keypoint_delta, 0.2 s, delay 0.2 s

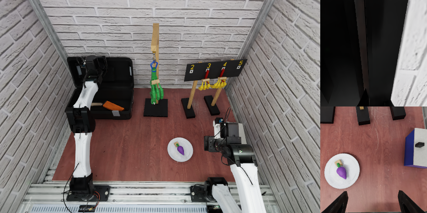R 269 694 333, 1 82 57, 100 -1 -1, 77. L -358 609 876, 1 10 100, 0 -100 10, 14. Camera 904, 1 79 62, 100 -1 0

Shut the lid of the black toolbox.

R500500500496500500505500500 L500498483500495498500482502
